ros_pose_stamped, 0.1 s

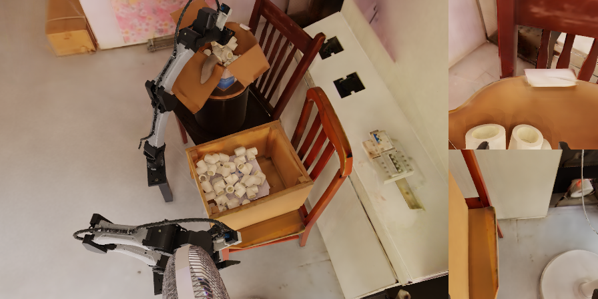R 269 -280 308, 85 -3 -53, -4 -100 0, 93. L 404 580 427, 69 58 -43, 64 -77 0, 47. Camera 194 -527 1348, 9 50 -86, 99 -17 0
right_pose: {position: {x: 0.2692, y: -0.2798, z: 0.3080}, orientation: {x: 0.875, y: -0.016, z: 0.483, w: 0.010}}
right_gripper: {position: 0.0932}
left_pose: {position: {x: 0.4039, y: 0.5796, z: 0.4271}, orientation: {x: -0.794, y: -0.290, z: -0.503, w: 0.183}}
left_gripper: {position: 0.0467}

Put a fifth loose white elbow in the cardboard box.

right_pose: {position: {x: 0.2692, y: -0.2798, z: 0.3082}, orientation: {x: 0.875, y: -0.016, z: 0.483, w: 0.010}}
left_pose: {position: {x: 0.3842, y: 0.5531, z: 0.4980}, orientation: {x: -0.740, y: -0.269, z: -0.580, w: 0.208}}
left_gripper: {position: 0.0477}
